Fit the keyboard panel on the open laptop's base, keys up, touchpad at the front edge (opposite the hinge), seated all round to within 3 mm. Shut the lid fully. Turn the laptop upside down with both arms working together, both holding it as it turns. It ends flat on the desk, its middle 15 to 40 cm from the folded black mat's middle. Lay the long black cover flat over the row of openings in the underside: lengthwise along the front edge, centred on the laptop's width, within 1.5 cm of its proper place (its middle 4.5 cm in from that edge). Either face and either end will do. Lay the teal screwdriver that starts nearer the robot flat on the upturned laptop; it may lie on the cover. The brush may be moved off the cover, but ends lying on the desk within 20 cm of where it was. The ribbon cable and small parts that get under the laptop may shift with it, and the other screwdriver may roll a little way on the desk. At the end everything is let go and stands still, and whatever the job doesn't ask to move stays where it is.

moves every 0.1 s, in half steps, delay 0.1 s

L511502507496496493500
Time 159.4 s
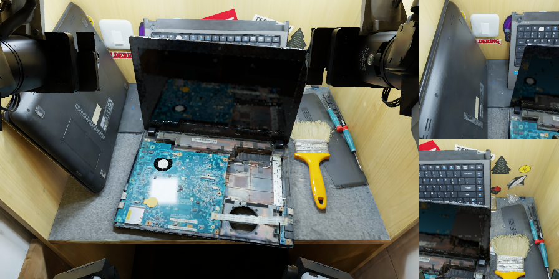C550 R553566349499556583600501501092 L452564347501552586600501499092

L522504514494490487500
L527504518492486482492
L523494518492480482492
L531490523492474475489
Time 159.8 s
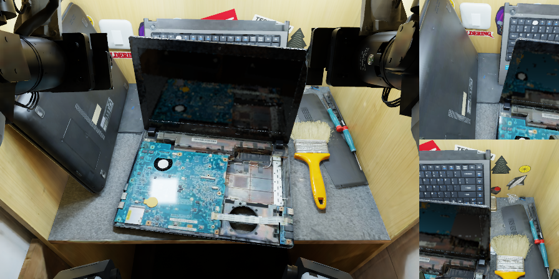C550 R553566349499556583600501501092 L457569349504558581600494500087

L539480529494468470492
L544482531492464465489
L545484533492460463492
L546484535491458461489
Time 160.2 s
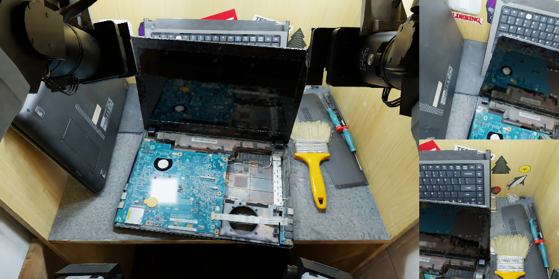C550 R553566349499556583600501501092 L466571353505565575597480511072

L548484535493458460492
L548484536493458460489
L550486536492458458492
L553486537492460458500
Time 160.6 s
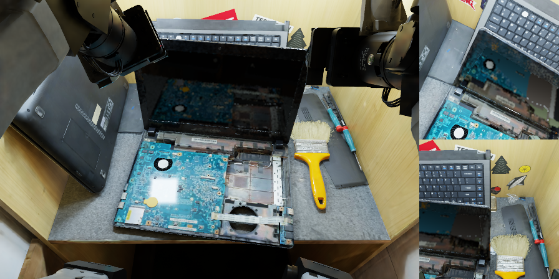C550 R553566349499556583600501501092 L476574358505572569589465529057

L555486536492460458500
L561486536492464456500
L565488537489466455500
L567490534488466453500
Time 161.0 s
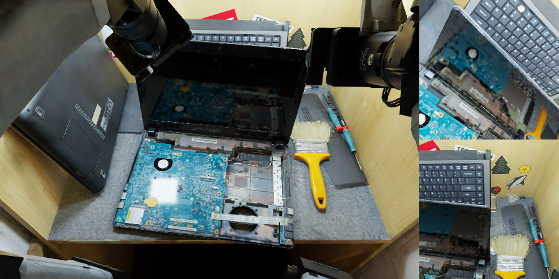C550 R553566349499556583600501501092 L486575364508576564574453547056

L573492534488468451500
L572492533486470454500
L567490530488472458500
L552488523490478465500
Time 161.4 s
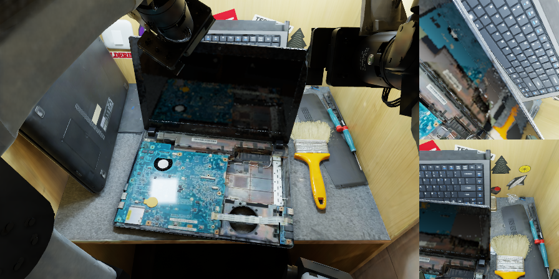C550 R553566349499556583600501501092 L496578369514580559555444562056

L544486519494480470500
L540484518495484474500
L539484516497486478500
L533486516497488480500
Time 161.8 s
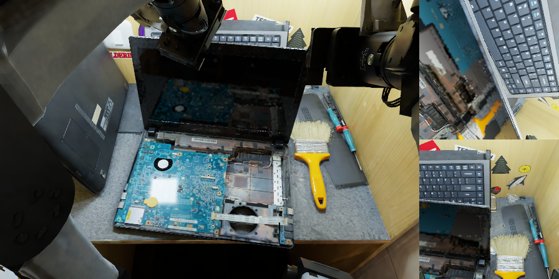C550 R553566349499556583600501501092 L502579371519581556541442570056

L530484515498492482500
L526482514499494485500
L516480511503496490500
L505480509507496496500
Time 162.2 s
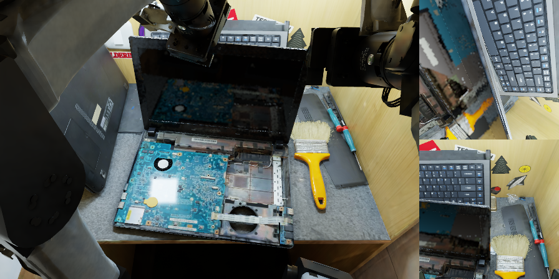C550 R553566349499556583600501501092 L505579373521581555533441574056

L500480506508498497500
L500480506508500497500
L500480506508500497500
L500480506508500497500
L502482506506500498500
L501482504506500500500
L501482504506500500500
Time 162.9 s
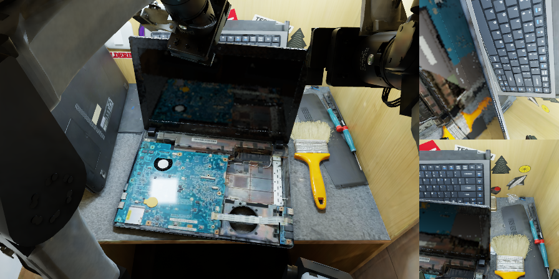C550 R553566349499556583600501501092 L505579373521581555532441574056

L499482504506500498500
L499482504506500498500
L499482504506500500500
L501482504506500500500
L501482504506500498500
L499482504506500498500
L499482504506500500500
L509500514495498504500
L516518522485498507500
L514532523478498510500
L509544514474498511500
L505522477479500507493
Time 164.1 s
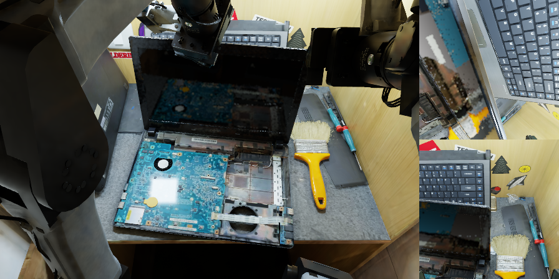C550 R553566349499556583600501501092 L506582375518586548533448579056

L504500448486502503493
L501496434487504500495
L497494417486504503489
L493494411485504505490
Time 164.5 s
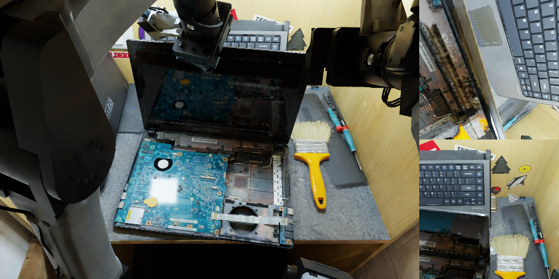C550 R553566349499556583600501501092 L506584371516590541534456583046

L492498408484502508486
L489502413486502509490
L488506415488502508486
L486508416488500508490
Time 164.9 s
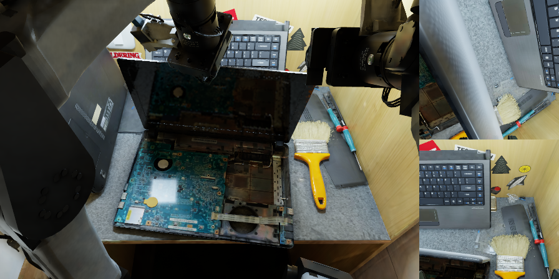C550 R553566349499556583600501501092 L504583358514593535536463586028

L487506443489490499488
L488500472493480492492
L488496489495474485491
L487494494494470481493
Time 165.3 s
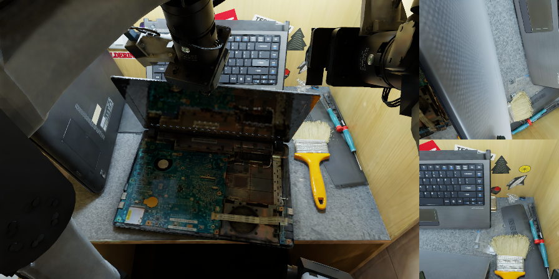C550 R553566349499556583600501501092 L504584351513594531531467589015

L485494494494470481491
L482492498495472480492
L491464503509482482493
L498436507520494483494
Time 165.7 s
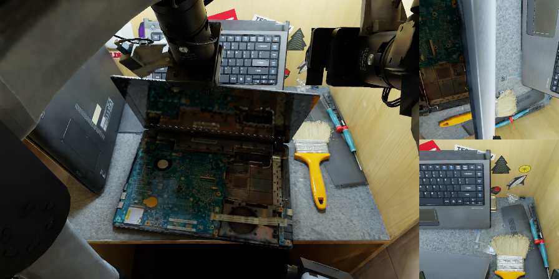C550 R553566349499556583600501501092 L504584351518594530513467594009

L498434507520496485495
L492444488518490490495
L487454468516484492491
L482456453516476492491
L477460444513470494491
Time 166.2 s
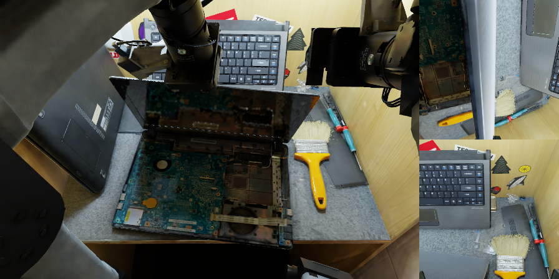C550 R553566349499556583600501501092 L503584349517593532510466594009

L487456467516478492491
L497452491518488492491
L493470498511494496491
L492486494503496501491
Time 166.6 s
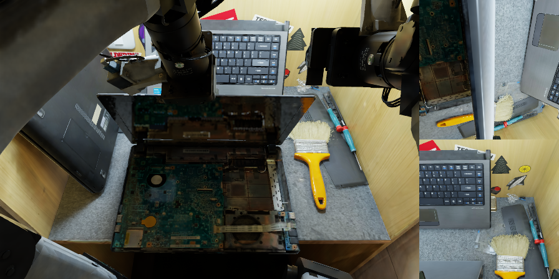C550 R553566349499556583600501501092 L501584344514593533501466594009

L489502491497496505492
L484516491491496510491
L485518494491494510492
L484522497491494511492
L486520496493494511492
L486520496493494511492
L488516502496494508514
L491510510502494506500
L491506518504504513506
L496498525506514519500
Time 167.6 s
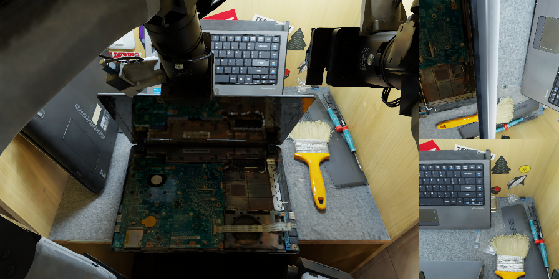C550 R553566349499556583600501501092 L500584344513594533500467594021

L498490532509524527504
L502478537513530527500
L500470557519522519507
L497460584527510510500
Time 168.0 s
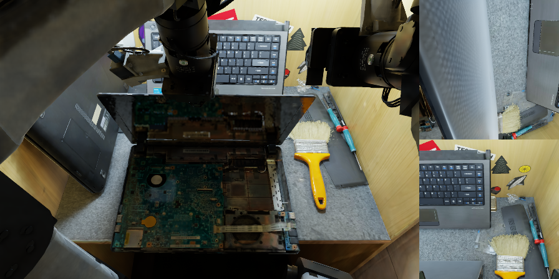C550 R553566349499556583600501501092 L500585347506594532512467594025

L496460588527502506500
L497464584524502502500
L498468575520502502500
R503508501505500509494 L496472563519502500500
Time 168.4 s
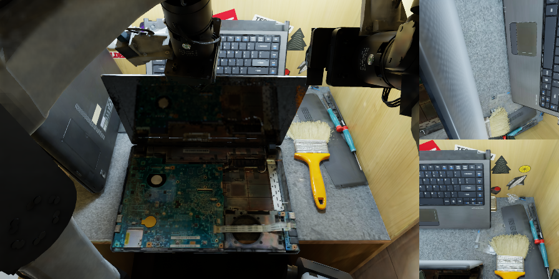C550 R553566349499556583600501501092 L500583356505592538516461591028

R507514502510502516494 L494476551517500501500
R508530506514500529486 L495478535515500501500
R503536509519496538486 L496478531513500502500
R499544511519492544486 L507474502515514501511
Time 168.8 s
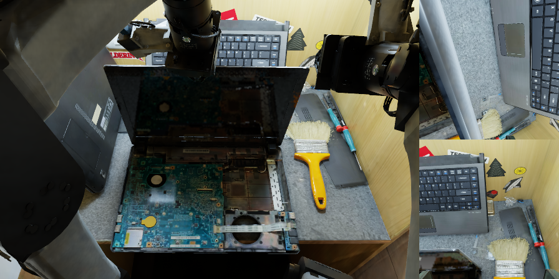C550 R557569350498551586600506498078 L501583360506591541516459590028

R492546509517490545486 L517468475519526500511
R485532505513490538489 L518470464517528501505
R483528506510490535488 L507464459521520499500
R490528508511492532492 L500462470525510498500
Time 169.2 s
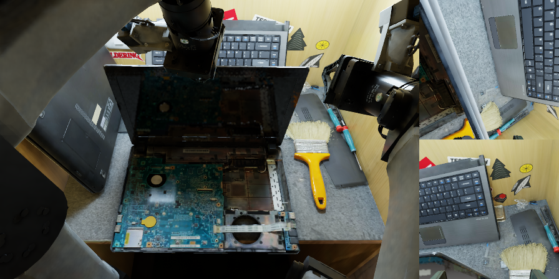C550 R559577352491543590598522500061 L502580358510588546522453586038

R494538508509494533489 L493462473527504497500
R497546510505494534492 L488458477527500499500
R498556511504494537487 L462468469522494501500
R498564513507494540490 L440480461513488502500
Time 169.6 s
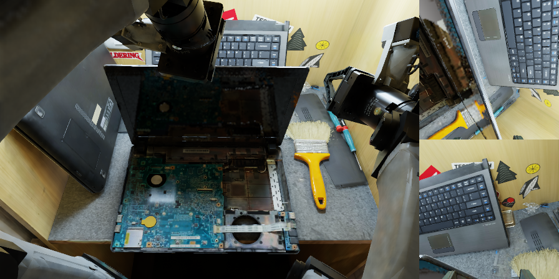C550 R560582355484534593594534503044 L502573353515580558523440577038

R497568510505494540495 L429486459508486504500
R495580510504492543500 L428486457507486502500
R495584510506492542500 L429490452508488504500
R492584507501492542500 L440490455508490504500
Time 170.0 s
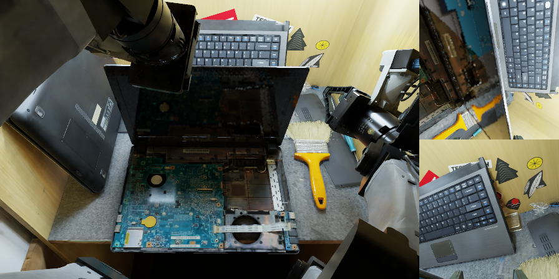C550 R562592358479523595589545508038 L493570346513576563517435574038

R491586505497490541500 L445490455505494503500
R493574504497490535500 L450492460505494503500
R495570504496490531500 L458496464503496501500
R492558501496492527500 L470496468
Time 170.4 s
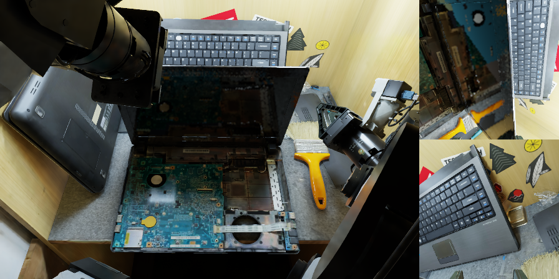C550 R562604361474516595582556513038 L484567339510573567512432572038

R491538499494492521500 L482502479500502500500
R493532498496492518500 L484504484
R497524499499492515500 L484504484501502502500
R498530501497494516500 L483502482
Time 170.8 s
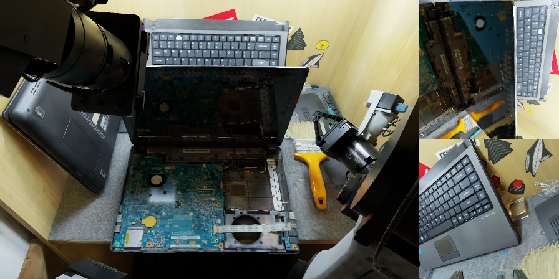C550 R562610362470514595578561515038 L480566335510572569510430571038

R496528499496494514500 L485502482499500503500
R496522499498494511500 L487504486
R496508501500494506500 L493500498501500502500
R497496505503496501500 L498494507503500501500
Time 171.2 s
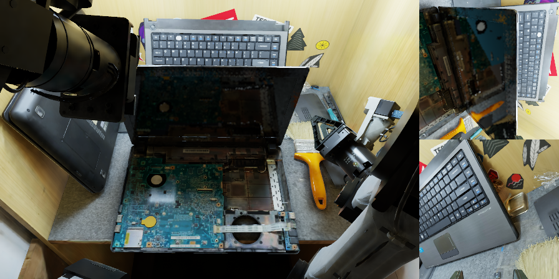C550 R562614362468513594575565516038 L478565333509571570509430571038

R499490504 L498494507
R499492504 L497494505
R499492504 L497492503
R499492504 L499492503
R499492504 L499492503
R499492504 L499492503
R499492504 L499492503
R501492504 L499492503
R501496502 L499492503
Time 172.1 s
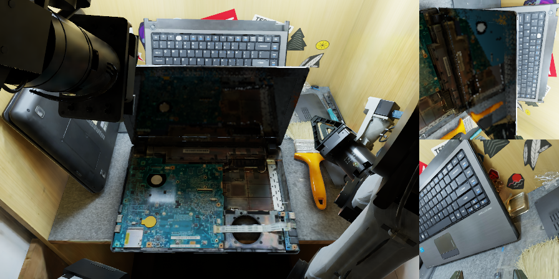C550 R562613362468512594575564517037 L478565333509571570509430571038

R499498503 L499492503
L499492503
L499494503
L499494503
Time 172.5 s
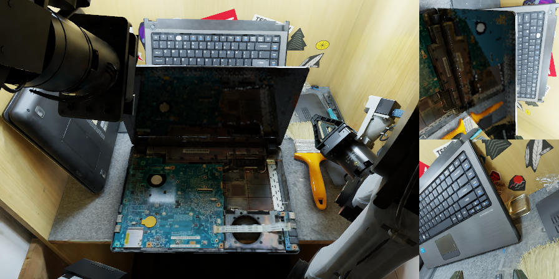C550 R562613363468512594575564518037 L478565333509571570510429570038

L501494502
L500494500
L500494500
L500494500
L501494502
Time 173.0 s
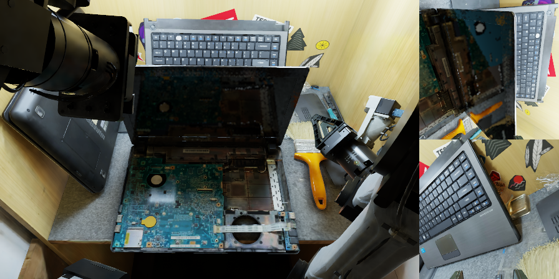C550 R562613363467512594574564518037 L478565333509571570510429570038

L500494500
L500494500
R497494528501498504512 L493490498508498499500
R495488559503496509512 L489486498515498501500
R493486578503498514507 L484488495518498502500
R495488584500500519514 L479488488522498501500
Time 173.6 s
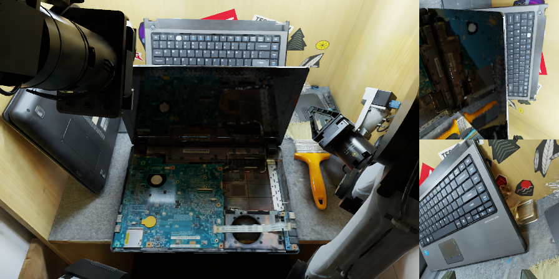C550 R561611369463509592573565523049 L477562334510566574509425565038

R497490585501502521514 L477484489525496500500
R500490574500502519507 L481484487523498501500
R500494563498502518500 L484480489520500502500
R500492557499502517500 L482472489519500500500
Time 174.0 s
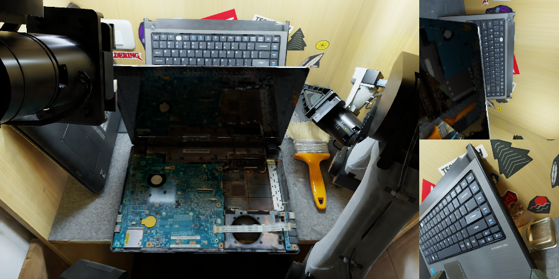C550 R559609382459504591566570528062 L474556332509552585506414551038

R499492559499502515507 L484464489521502499500
R496496558499502515507 L487458486521504499500
R496494569498500518500 L491454486519508500500
R497494579498498520500 L494448487517508501500
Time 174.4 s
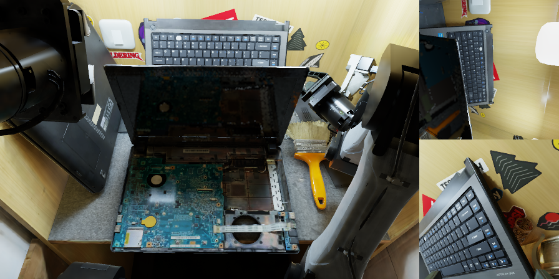C550 R557607392456499590561573531068 L468550330505541591503409541038

R498494575498498518500 L500444487517512501500
R496498575494498521500 L509458490513514500500
R495498580494496521500 L517478494506514500500
R496500575494498521500 L520490497503514501500
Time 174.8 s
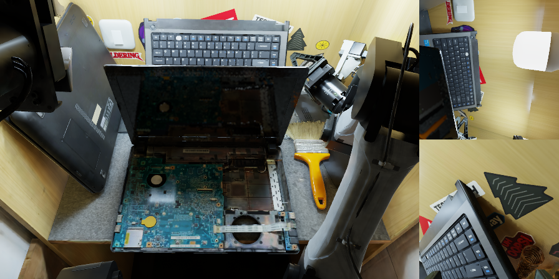C550 R556605404451495587553577534068 L466544329505534594503406534038

R488500546498494511500 L512492498503508501500
R482500521503488501500 L510492499
R475498508507484496500 L508492499
R467496503510480492500 L506492498
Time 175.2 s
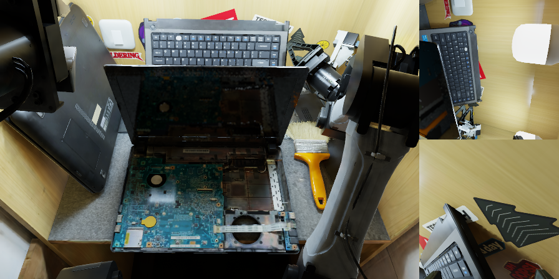C550 R555604412448492585548579538068 L467543329507534594504406534038

R450500502510476492500 L506492498
R442504503510476492500 L506492498
R448508503506482494500 L504492499
R454510503504486494500 L504492499
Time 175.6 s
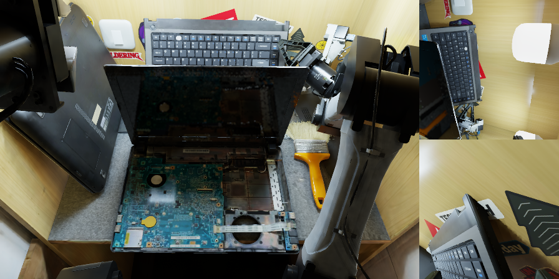C550 R548603412438488578547574548068 L467543329507534594504406534038

R463506502504490492500 L504492499
R470504504506492492500 L506494500
R475508506504492492487 L504494499
R476512510504492494487 L502494499
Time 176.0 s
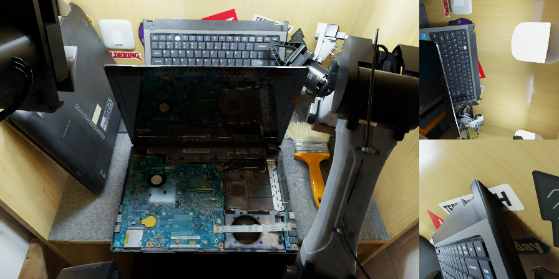C550 R544603413434488574546572552066 L467543329508534594504406533038

R482512508503494495460 L504494499
R487508504501496497460 L504494499
R488502502503498497461 L502494499
R493498504503500497479 L502494499
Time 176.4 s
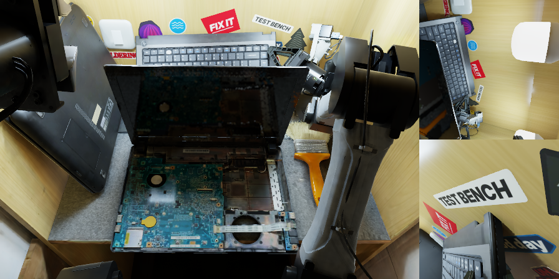C550 R542605413431489572544572554016 L467543329508534594504406533038

R496496506505502496490 L504494499
R496496506505502496490 L504494499
R496496506505502496490 L502494499
R499494504505504496490 L503500501499500498500
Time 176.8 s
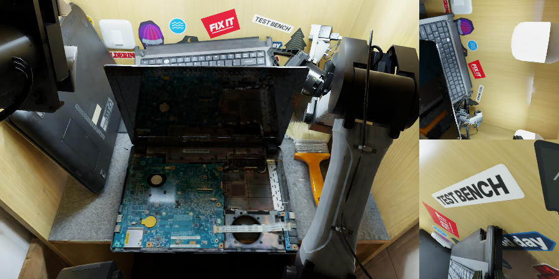C550 R541605413431489571543573553011 L467543329508534594504406533038

R503494503505506496490 L501506504497500497500
R507492502503506497490 L500510506495500497500
R509492501503508497490 L501516508492500496500
R509490501503508497490 L501516508492500496500
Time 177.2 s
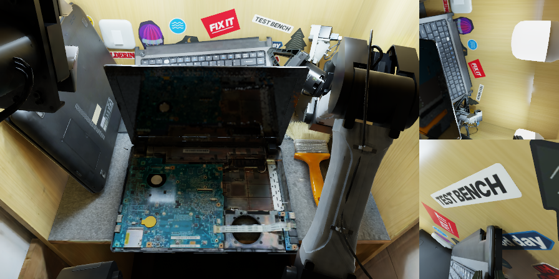C550 R541605413431489571543574552010 L467543329508534594505406533038

R507488502505506496490 L500514506492498496500
R506488500505506496490 L500514506494498496500
R504488501507506496490 L500512506494498496500
R504488501507506496491 L497514505494498496500
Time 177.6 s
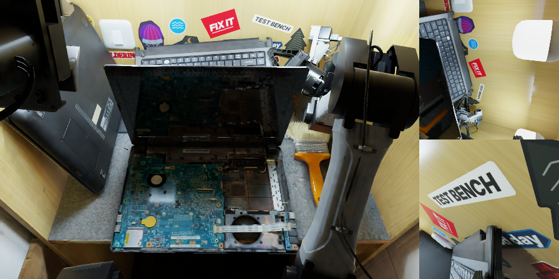C550 R542606413431490572542575551010 L468543329509534594504406534038

R504488501507506496491 L499512504495498497500
R504488501507506496491 L499512504495500497500
R504488501507506496491 L499512504495498497500
R506488500509506495491 L499512504495500497500
R506488500507506496491 L497512505495498497500
R504488501507506496491 L499512504495500497500
R504490501507506496491 L499512504495500497500
R504490501507506496491 L499512504495500497500
R511466488502506506491 L499512504495500497500
R514444474498504518491 L499512504495500497500
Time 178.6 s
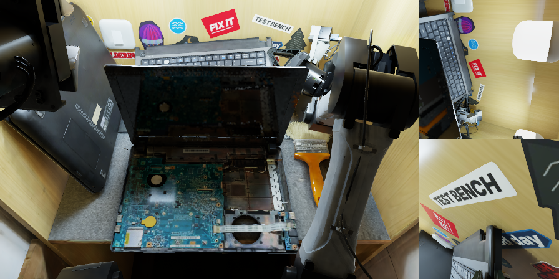C550 R541605413431490572542575551010 L468543329509534594504406534038

R516424465491502529491 L499512504495500497500
R517404463489500535491 L499512504495500497500
R514394478501502523492 L499512504495500497500
R513398496513508508494 L502512506495500497500
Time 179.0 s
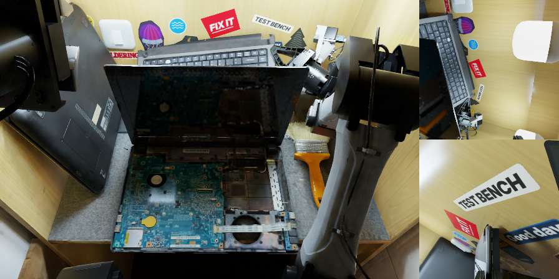C550 R541599408431485571531583547007 L467543329508534594504406534038

R513404508520512497495 L502512506495500497500
R514398516528516490495 L499512504
R511392515522514501495 L499512503
R511388509515512512495 L501512504
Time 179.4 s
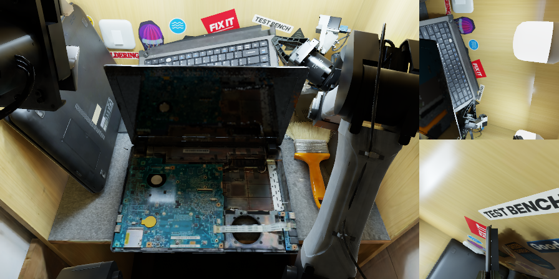C550 R541593408430484569529583549005 L467544329508535593504406534038

R513390506506510523495 L501512504
R513390506498508532495 L501512502
R510390505492506539495 L501512502
R505388503489502542495 L501512502
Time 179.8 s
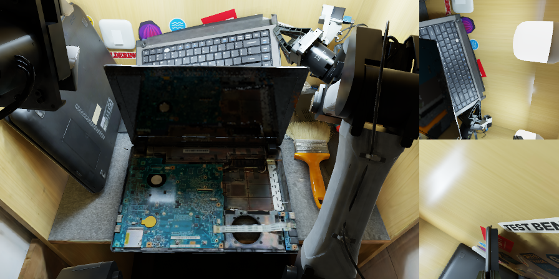C550 R541587408430481569525584548005 L467544329508535593504406534038

R505408503493502534495 L499512503
R507428502496504525495 L499512503
R507444502499506517495 L501512504
R508452499501506515495 L501512504
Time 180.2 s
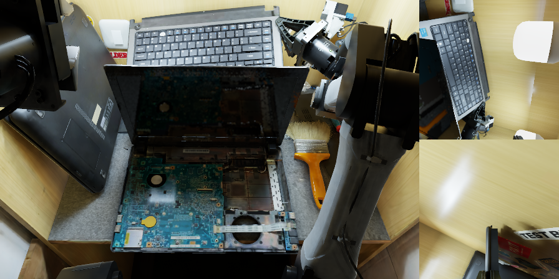C550 R541583408432478570515589543005 L467544329509535593504406534038

R508456499502506512495 L501512502
R509456501502508512495 L499512503
R509458501500508513495 L501512502
R509458501500508513495 L501512504
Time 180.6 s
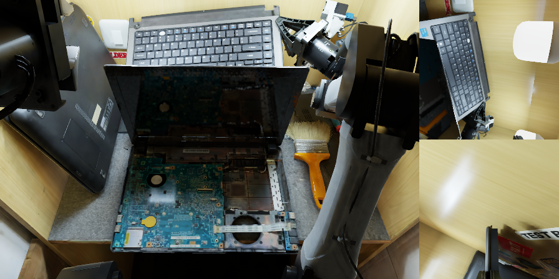C550 R541583408432478569515589543005 L467544329509535593504406534038

R509458501502508512495 L501512502
R509458501502508512495 L499512503
R509458501500508513495 L499512503
R509458501500508513495 L501512504
R509458501500508513495 L501510504
R509458501500508513495 L501512502
R509458501500508513495 L499510503
R509458501500508513495 L499510503
R509460501501506510495 L501512504
R506468500501504508495 L501512504
R503486501499502504495 L501512502
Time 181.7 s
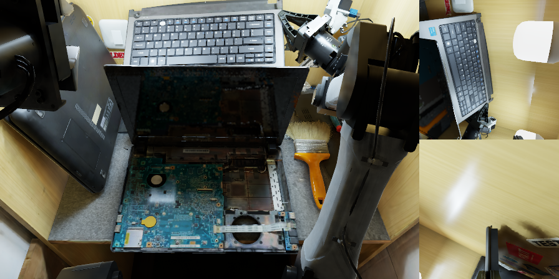C550 R542579408434475571513589544005 L467544329509535593504406534038

R501494502 L499512503
R501494502 L499512503
R503494501 L501512504
R501494502 L501512502
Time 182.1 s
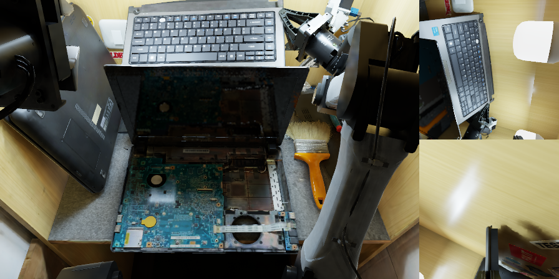C550 R542578408434475571512589543005 L467544329509535593504406534038

R501494502 L501512502
R501494502 L501512502
R503494501 L501512502
R501494502 L499512503
R501494502 L499512503
R501494502 L501510502
R502474493497498503495 L501510502
R502454487493492504495 L501510502
R506440487495492504495 L501510502
R508438493499490503495 L501510502
R514438504487488506495 L499510503
